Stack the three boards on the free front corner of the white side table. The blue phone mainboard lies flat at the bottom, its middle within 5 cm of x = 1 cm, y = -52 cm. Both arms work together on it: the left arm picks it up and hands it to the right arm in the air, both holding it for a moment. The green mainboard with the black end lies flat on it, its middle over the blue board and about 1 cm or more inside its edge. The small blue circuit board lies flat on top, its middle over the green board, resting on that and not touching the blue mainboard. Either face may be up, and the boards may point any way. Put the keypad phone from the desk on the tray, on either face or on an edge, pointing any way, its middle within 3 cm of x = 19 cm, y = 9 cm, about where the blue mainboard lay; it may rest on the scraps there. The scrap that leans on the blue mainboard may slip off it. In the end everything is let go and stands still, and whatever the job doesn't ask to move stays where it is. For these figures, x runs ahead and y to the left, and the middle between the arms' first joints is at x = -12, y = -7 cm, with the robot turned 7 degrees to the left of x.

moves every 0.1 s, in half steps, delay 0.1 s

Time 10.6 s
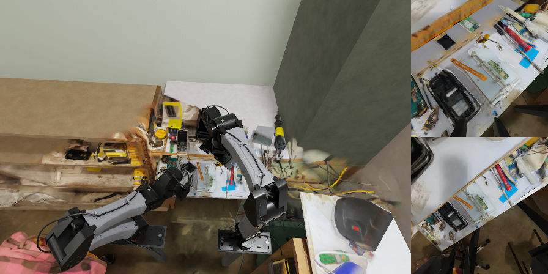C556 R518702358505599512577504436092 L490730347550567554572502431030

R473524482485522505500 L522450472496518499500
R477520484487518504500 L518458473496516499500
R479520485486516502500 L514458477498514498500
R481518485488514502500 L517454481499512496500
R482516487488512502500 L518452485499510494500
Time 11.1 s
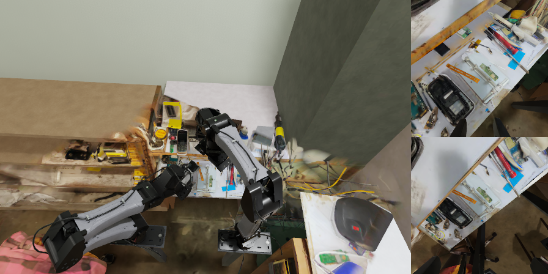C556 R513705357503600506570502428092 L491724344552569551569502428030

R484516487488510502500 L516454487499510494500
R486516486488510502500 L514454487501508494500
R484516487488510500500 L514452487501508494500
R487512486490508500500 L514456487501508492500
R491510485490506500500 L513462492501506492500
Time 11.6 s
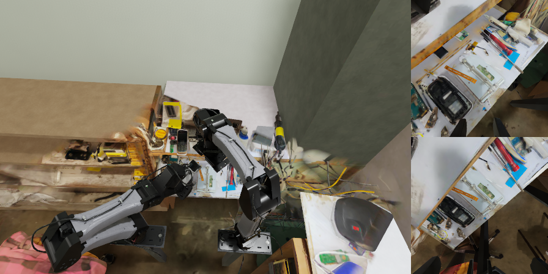C556 R511707357502600504566502425092 L492721343552569550567502426030

R496506487492504499500 L511468492501506492500
R498506486492504499500 L511470492501506494500
R498506486492504499500 L513468494501506492500
R498506486492504499500 L513468494501506492500
R498506486492502499500 L513468494501506492500
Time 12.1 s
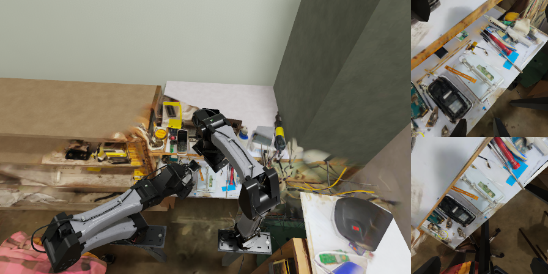C556 R510707357502600504565502424092 L492720343552570549567502426030

R498506486492502499500 L513466494501506492500
R498506486492502499500 L513468494501506492500
R498506486492502499500 L513466494501506492500
R500506486491502497500 L513466496503506491500
R500506486491502497500 L513466496503506491500
R500506486491502497500 L513466496503506491500
R500506486491502497500 L513466496503506491500
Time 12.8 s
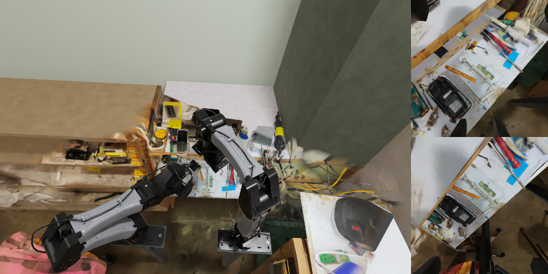C556 R510707357501600503565502424092 L492720343552570549567502426030

R500506486491502497500 L513466496503506491500
R500504486491502497500 L513470496501506492500
R500504486491500497500 L509482492499506494500
R502504488491500497500 L507496491
R502504488493500497500 L503502491
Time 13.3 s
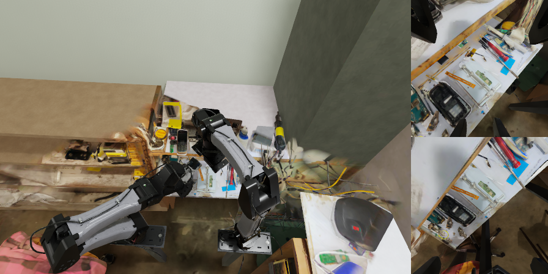C556 R510707357501600503565502424092 L493716343555567550567501426030

R502504488494500499500 L503502493
R502504488494500499500 L503502493
R502504486494500499500 L503500495
R502504488493500497500 L503500495
R502504488493500497500 L503500495
R502504488493500497500 L503500495
R502502488494500499500 L503500495
R502504488493500497500 L501500496
R502504488493500497500
R502504488493500497500
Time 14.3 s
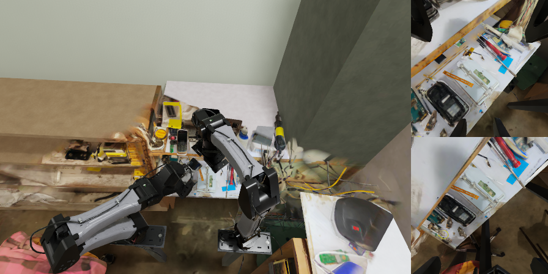C556 R510707357501600503565502424092 L494716342556568549566500425030

R502504488493500497500
R502502488493502497500
R504502489493502497500
R504502489494502499500
R504500489
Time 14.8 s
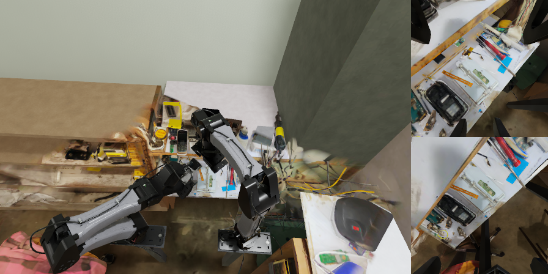C556 R509708357501600502565501424092 L494716342556568548566500424030

R504500489
R506500489 L488516504500490500495
R507500491 L475530506500480502495
R507500491 L455554512498466502489
R507500493 L440580514496456503491
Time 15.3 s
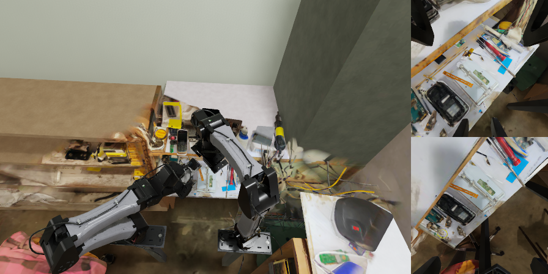C556 R509708356501600502565501424092 L493716342556567549567500426024

R507500493 L446574517496458503495
R507500493 L446568527500454502493
R507500493 L445562538504450499493
R507500493 L449558535504454499500
R505500493 L444564540502452500500
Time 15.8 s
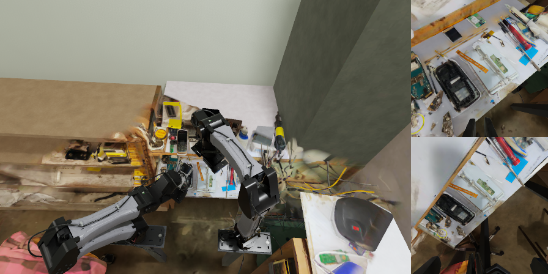C556 R509708356501600501565500424092 L485729343543570557580500440011

R503500495 L440564551504450497500
L441562550504452499500
L445564546502454500495
L455548544506460497495
L457542544508462497500
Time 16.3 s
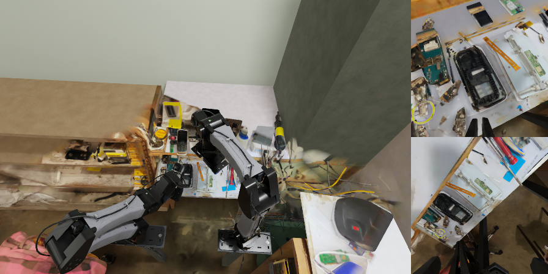C556 R509708355502600500565499424092 L477740349529572564591500459004

L457538536508466497500
L464526528508470497500
L467522524508472497496
L467522520506474499500
L464528514504476501500
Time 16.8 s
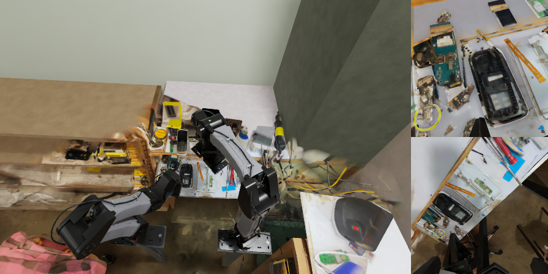C556 R510708355502600500565499424092 L474745355522571567595499470000

L462528513504476501500
L461528511503478504500
L461526509503478504500
L463524506503480504500
L466520504502482502500
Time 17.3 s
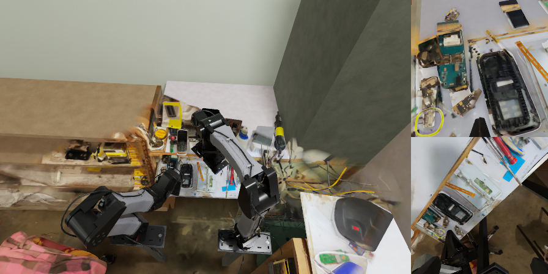C556 R510708355502600500565499424092 L472748357518570569597499476000

L467520499502482502500
L467518495501484504500
L468520493501486504500
L468520493499486504500
L468520493499486504500
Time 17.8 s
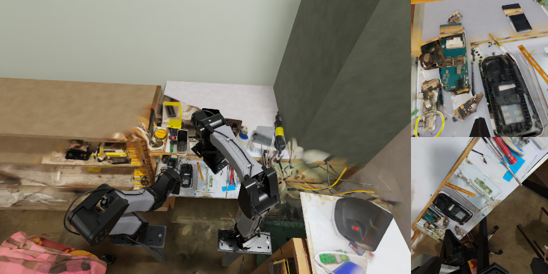C556 R510708355502600500565499424092 L472748358518569570597498477000

L468520493499486506500
L468520493499486506500
L468520491499486506500
L468520493499486504500
L468520491499486504500
L468520491499486504500
L468520491499486504500
L468520491499488504500
L468520491499488506500
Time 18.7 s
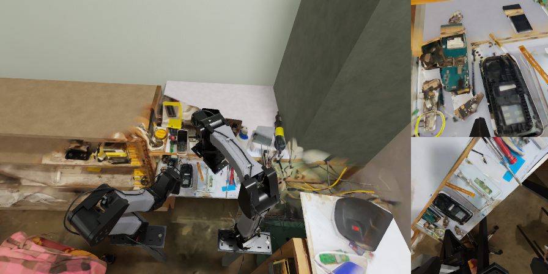C556 R510708355502600500565499424092 L472748358517569570598498478000

L473518494499488504500
L479512497501490504500
L481512497499490504500
L481512497499490504500
L481512497499492504500
